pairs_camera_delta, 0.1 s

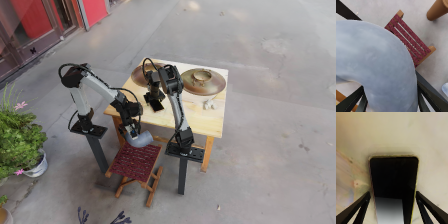R -95 -65 1402, -8 59 80, 91 -29 30, 92. L -211 143 1188, 16 86 49, -89 34 -31, 79. Camera 1408, -1 -73 -69

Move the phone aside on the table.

R: grip=+1 | L: position x=+0 y=+0 z=+0 grip=-40
